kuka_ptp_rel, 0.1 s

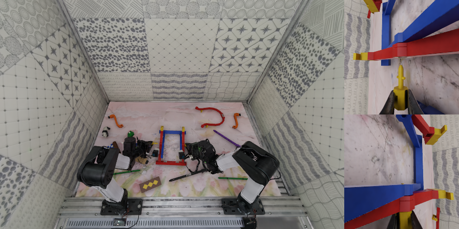R joints 40 101 29 43 1 -70, 323 -45 37, 68 53 -50, 58 2 82, 18. L joints -8 95 20 41 27 88, 336 187 37, 68 -55 -49, -57 3 -82, 18. Camera -118 57 881, 64 -1 -77, 0 -100 0

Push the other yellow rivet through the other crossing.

R: PTP_REL {A1 0.07, A2 -0.04, A3 -0.04, A4 0.03, A5 0.06, A6 0.04}
R: GRIP(0.0)
L: PTP_REL {A1 -0.15, A2 0.03, A3 -0.09, A4 0.22, A5 -0.13, A6 -0.09}
L: GRIP(0.0)
